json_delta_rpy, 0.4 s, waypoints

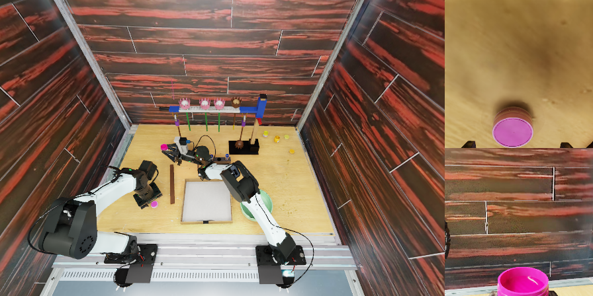R 408 210 198, 13 95 27, 99 -13 0, 31. L 216 266 40, 4 0 -100, 64 -77 3, 55. Camera -112 -47 859, 63 -2 -78, 0 -100 2

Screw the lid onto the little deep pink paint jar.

{"right": {"position": {"x": 0.0, "y": 0.0, "z": -0.1}, "grip": 0.00}, "left": {"position": {"x": -3.2, "y": 1.5, "z": -18.1}, "rotation": {"roll": 0.0, "pitch": 1.7, "yaw": -0.5}, "grip": 0.62}}
